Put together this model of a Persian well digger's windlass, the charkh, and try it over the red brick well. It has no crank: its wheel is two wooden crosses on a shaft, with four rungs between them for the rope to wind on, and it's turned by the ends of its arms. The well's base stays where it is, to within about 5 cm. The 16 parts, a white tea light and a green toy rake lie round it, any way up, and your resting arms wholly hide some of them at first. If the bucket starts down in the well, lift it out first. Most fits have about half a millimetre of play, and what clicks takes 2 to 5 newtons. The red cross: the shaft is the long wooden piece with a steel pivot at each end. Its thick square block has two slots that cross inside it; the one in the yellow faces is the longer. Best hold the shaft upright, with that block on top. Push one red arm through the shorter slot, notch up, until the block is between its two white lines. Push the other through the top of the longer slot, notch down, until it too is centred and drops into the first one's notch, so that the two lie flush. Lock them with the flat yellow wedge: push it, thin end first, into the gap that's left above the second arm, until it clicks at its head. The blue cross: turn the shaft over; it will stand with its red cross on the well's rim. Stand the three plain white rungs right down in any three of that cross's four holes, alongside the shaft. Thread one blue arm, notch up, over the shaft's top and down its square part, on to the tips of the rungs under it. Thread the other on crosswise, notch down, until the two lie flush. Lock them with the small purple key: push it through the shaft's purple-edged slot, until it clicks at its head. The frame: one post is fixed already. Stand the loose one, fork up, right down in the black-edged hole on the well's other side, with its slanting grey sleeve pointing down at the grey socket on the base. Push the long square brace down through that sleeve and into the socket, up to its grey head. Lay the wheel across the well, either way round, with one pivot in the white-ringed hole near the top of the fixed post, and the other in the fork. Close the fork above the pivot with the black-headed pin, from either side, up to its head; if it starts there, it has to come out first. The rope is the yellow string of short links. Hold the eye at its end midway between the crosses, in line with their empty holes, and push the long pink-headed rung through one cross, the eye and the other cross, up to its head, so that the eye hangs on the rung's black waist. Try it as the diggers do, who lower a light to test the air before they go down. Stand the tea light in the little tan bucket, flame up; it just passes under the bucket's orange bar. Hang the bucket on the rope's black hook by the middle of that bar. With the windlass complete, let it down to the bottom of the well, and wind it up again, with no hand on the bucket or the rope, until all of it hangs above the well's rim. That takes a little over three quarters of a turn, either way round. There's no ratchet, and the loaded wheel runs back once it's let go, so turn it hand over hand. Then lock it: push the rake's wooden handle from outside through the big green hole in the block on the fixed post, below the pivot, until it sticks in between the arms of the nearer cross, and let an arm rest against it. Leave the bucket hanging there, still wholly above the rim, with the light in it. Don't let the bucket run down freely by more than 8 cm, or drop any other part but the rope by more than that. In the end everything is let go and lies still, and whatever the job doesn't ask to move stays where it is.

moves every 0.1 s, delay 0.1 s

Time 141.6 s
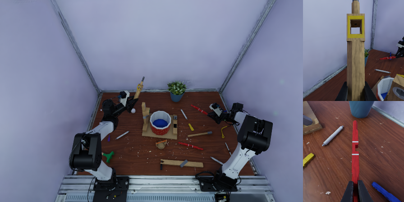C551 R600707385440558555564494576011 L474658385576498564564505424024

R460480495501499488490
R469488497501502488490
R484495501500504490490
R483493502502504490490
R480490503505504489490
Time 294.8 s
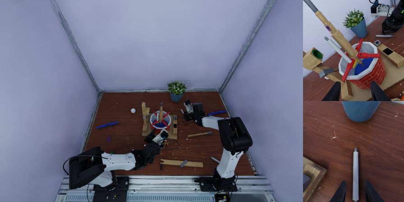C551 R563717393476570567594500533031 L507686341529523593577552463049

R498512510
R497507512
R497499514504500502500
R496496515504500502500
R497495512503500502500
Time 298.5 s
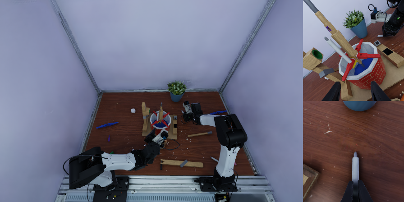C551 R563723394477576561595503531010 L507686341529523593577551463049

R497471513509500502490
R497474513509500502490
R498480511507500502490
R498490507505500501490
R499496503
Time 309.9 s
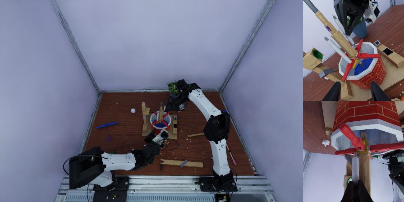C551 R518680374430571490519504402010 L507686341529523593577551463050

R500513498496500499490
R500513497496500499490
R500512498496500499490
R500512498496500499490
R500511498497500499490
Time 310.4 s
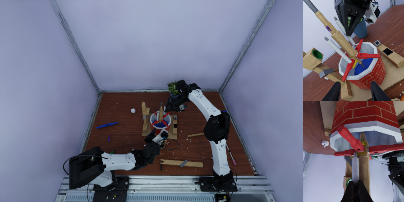C551 R518681374430571489519504402010 L507686341529523593577551463050

R500511498497500499490
R499509499
R499504501
R499504501
R499504501
R499504501
R499504501
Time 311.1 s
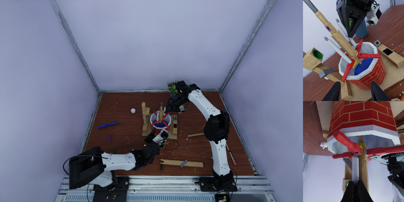C551 R519682373431571488519501402010 L507686341529523593577551463050

R500504501
R500504502
R500504502
R500503501
R501503501
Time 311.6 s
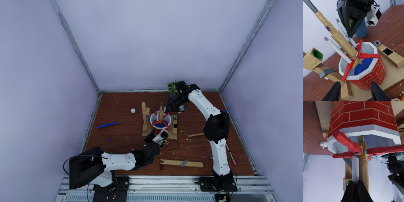C551 R518683373430570487519500402010 L507686341529523593577551463050

R502500501
R501494500
R501493499
R501493499
R500498500500500500490
R500504501
R500503501499500500522
R500503501499500500522
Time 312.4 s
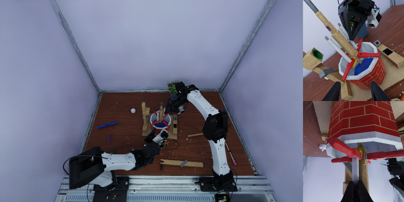C551 R518685373431571486519499402012 L507686341529523593577551463050

R499503500499500500517
R498501499
R498501498
R498501498498500502500
R502497496497499502500
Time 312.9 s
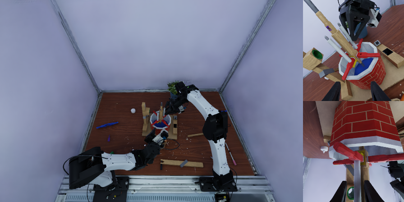C551 R519686374433573487519500402030 L507686341529523593577551463050

R506493495497499502500
R509488497497499501500
R511484499
R511482501500500502500
R511483500
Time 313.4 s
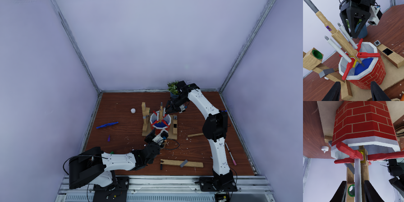C551 R521685375432573487518499402030 L507686341529523593577551463050

R507487499
R504489498
R502493496
R501495496
R500495497
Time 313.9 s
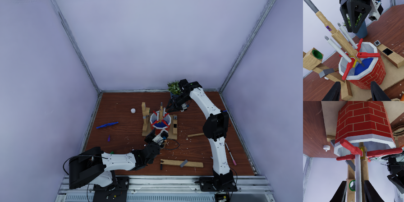C551 R523682376432573487518499402030 L507686341529523593577551463050

R500494497
R500495498
R500496499
R500497500
R500497500
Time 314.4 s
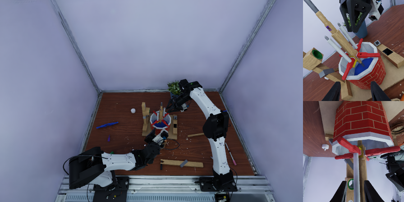C551 R523681375432572486519498402030 L507686341529523593577551463050

hold
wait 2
R506492502502500501500
R512485504503499501500
R516485502507495501500
R518491499510491500500
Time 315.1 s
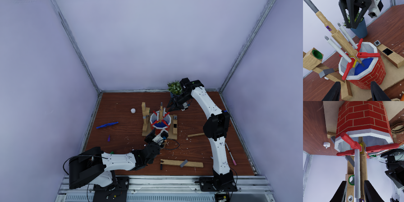C551 R525678376431571488519502402030 L507686341529523593577551463050

R518505486510484497500
R519510478512480495500
R522514471513477493500
R525511468516475493500
R528507468518474494500
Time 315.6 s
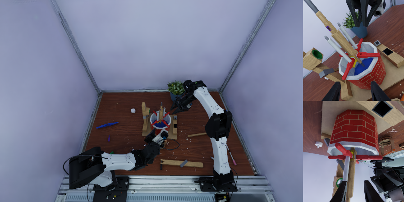C551 R532682371435574481538510408030 L507686341529523593577551463050

R530509468519473494500
R532512468518473494500
R532515469518473494500
R524510480516480496500
R524510481516480496500
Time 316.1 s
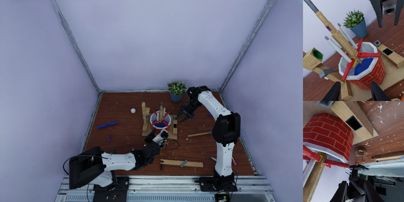C551 R542688357446580473564519425030 L507686341529523593577551463050

R527511480516479496500
R524509482513482496500
R526510481514481496500
R528512479515479496500
R525510480513482496500
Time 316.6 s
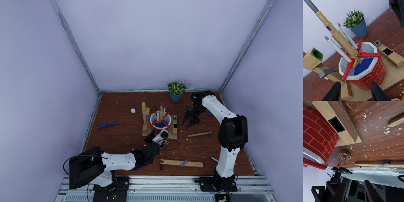C551 R550693349453584472579525443030 L507686341529523593577551463050

R528509481514480497500
R530511480515478497500
R527510482512482497500
R529510481513480497500
R531510480514478497500
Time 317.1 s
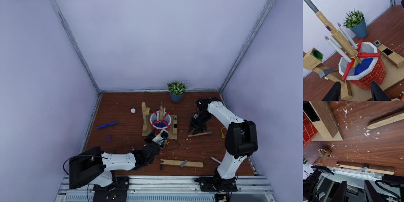C551 R560697340460587472589529464030 L507686341529523593577551463050

R526509482511482497500
R528509481512480496500
R530511480514477496500
R525509483511481496500
R528508483512480496500
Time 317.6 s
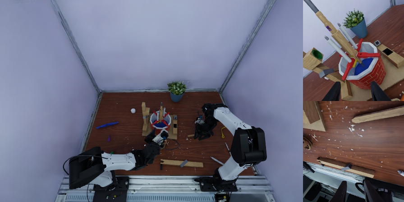C551 R569701331467590473594531488030 L507686341529523593577551463050

R530510482513477496500
R536512475513475496500
R537511475514473496500
R536510477515471495500
R535511477515470494500
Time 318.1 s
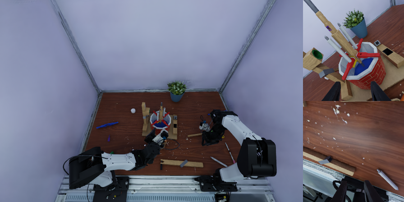C551 R581704323474594479594530515030 L507686341529523593577551463050

R534511478514469493500
R534510478514469493500
R532510479513469492500
R531510479512470492500
R529510479511469491500
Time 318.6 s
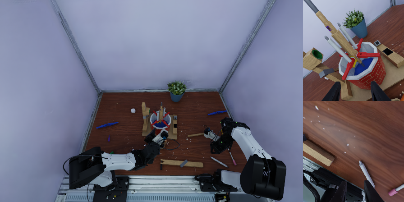C551 R592707313484598488585520548030 L507686341529523593577551463050

R528511480510470491500
R520509486507476492500
R518510490506478492500
R516511492505480492500
R516511491505482492500
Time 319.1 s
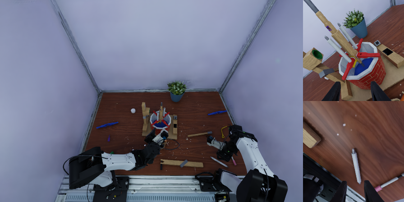C551 R600710308492600496569508572030 L507686341529523593577551463050

R513508494504486493500
R509508496503490494500
R507510496501493496500
R505512494500495496500
R505511494500497496500
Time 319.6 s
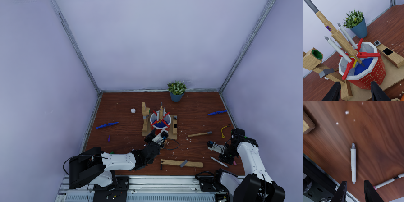C551 R603713306497600499559503581030 L507686341529523593577551463050

R505511494500497496500
R505509495501498497500
R505507496501499497500
R504505497501499497500
R503504497500499497500
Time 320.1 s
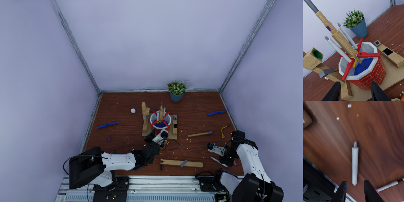C551 R603715305497600499557502582030 L507686341529523593577551463050

R502503497
R502503497
R502503497
R502503497
R502502498
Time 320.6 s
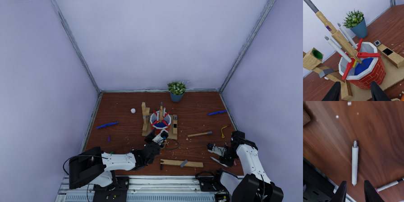C551 R604716304499600499557502582030 L507686341529523593577551463050

hold
hold
hold
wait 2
R498508503501500500500
R498514505502500500500
